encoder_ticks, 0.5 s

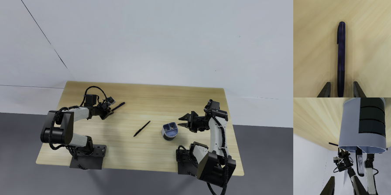R joints -15 57 41 -76 -51 81, 154 -215 159, 19 76 -62, -98 16 -10, 28. L joints -1 81 24 -4 29 40, 265 224 17, 41 -49 -77, -75 -66 3, 34. Camera -175 -37 979, 50 2 -86, 5 -100 1
1874,2696,2518,1188,1465,2969,28,2038,2975,2318,2001,2378,2502,34

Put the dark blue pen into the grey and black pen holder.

1818,2662,2545,1208,1463,3071,28,2041,3009,2305,2057,2390,2514,25
